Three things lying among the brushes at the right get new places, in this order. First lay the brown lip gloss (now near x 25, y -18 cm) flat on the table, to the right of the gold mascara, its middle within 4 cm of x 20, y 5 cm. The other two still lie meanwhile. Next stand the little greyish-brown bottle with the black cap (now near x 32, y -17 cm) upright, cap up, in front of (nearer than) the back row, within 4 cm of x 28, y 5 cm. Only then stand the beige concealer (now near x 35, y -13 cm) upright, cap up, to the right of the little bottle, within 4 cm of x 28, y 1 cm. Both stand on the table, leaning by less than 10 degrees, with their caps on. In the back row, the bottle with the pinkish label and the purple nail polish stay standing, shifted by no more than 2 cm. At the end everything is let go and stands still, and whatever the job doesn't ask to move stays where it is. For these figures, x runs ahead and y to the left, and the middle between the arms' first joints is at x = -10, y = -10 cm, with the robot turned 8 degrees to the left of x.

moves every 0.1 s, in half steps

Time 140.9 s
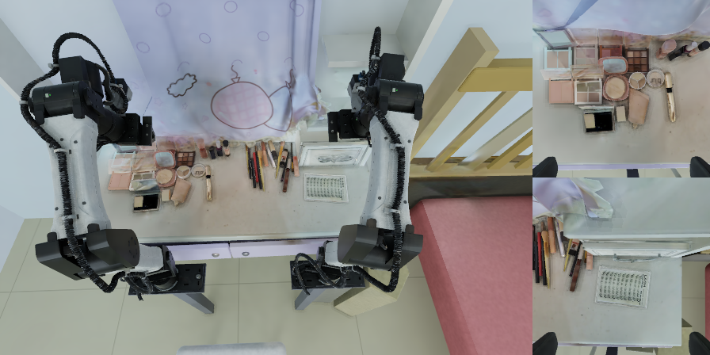C558 R556633368497588548600500506094 L421633361499589546600499504094

L526514500500502500492
L554526500500504500492
L576536498502506500495
L552514498508500501500
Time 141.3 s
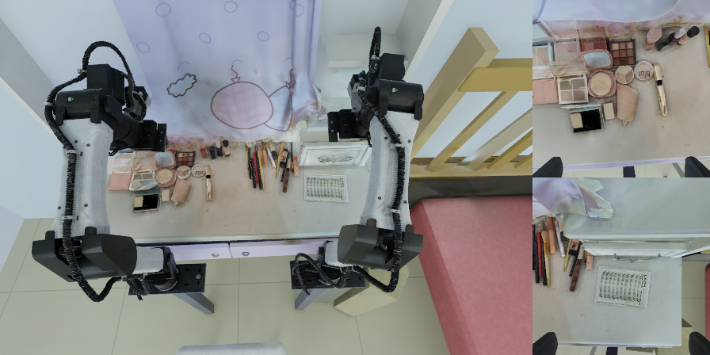C558 R556633368497588548600500506094 L430639360502591542600499496087

L546508499512494501491
L550512504512494501491
L568526503510498499495
L546516503508494499500
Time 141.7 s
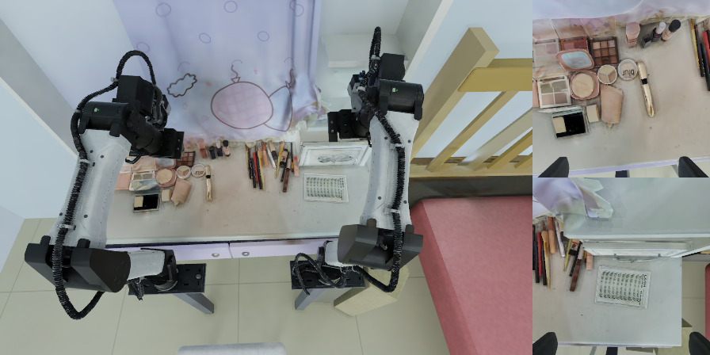C558 R556633368497588548600500506094 L440644359503590542600500493078

L544512507510492499491
L552512508512492499491
L570524503510498499495
L548514504510494499500
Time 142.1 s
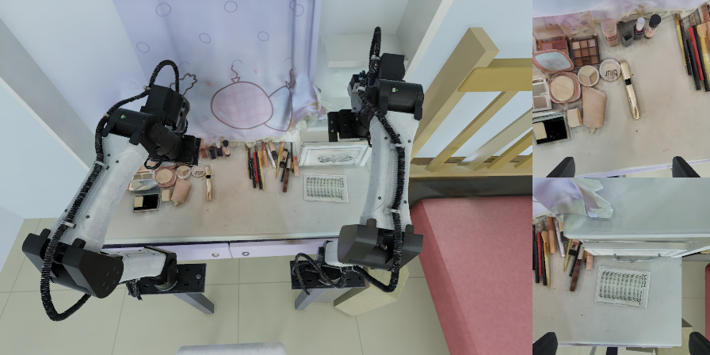C558 R556633368497588548600500506094 L450649359504590543599501490069

L544512507510492497491
L552516508512492497491
L568526505510496499495
L550518506508496499500
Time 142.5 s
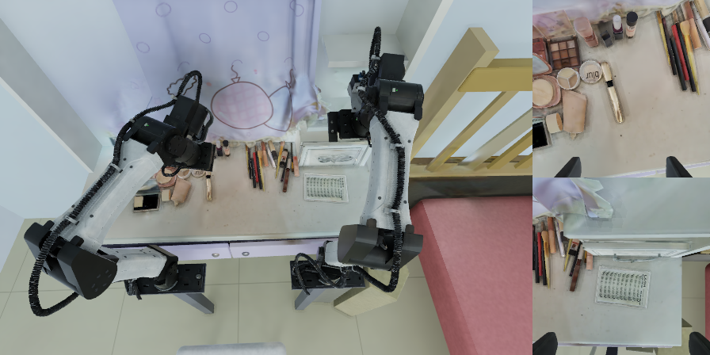C558 R556633368497588548600500506094 L459653358505589545599501488060

L547518512508492499491
L553526514506494498491
L572538509
L552530508504496498500
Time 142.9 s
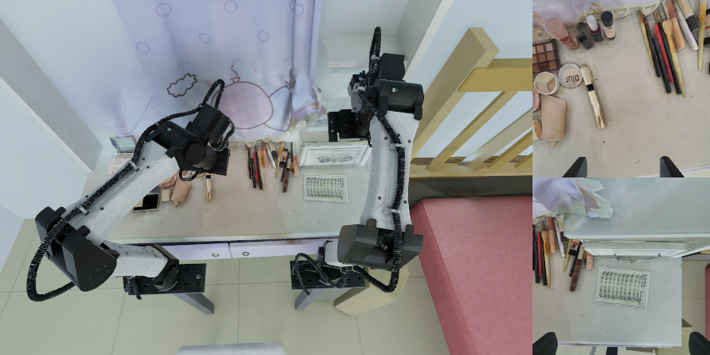C558 R556633368497588548600500506094 L470657358506589545599501485052

L551528510506494498491
L555526510508494499491
L574536509506498500495
L554530508
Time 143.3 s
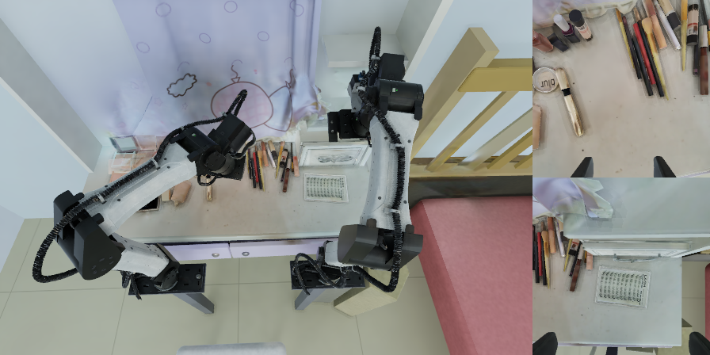C558 R556633368497588548600500506094 L480662358507589546598501482043

L549530510506494498492
L553530510506494498492
L572538507506498498500
L552532508
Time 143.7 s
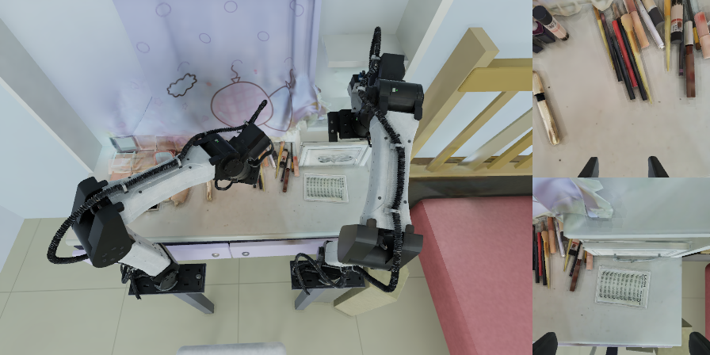C558 R556633368497588548600500506094 L488667358508588546598501481035

L550530508506496498500
L553532510508494499500
L568546507506496500500
L552538508504494500500
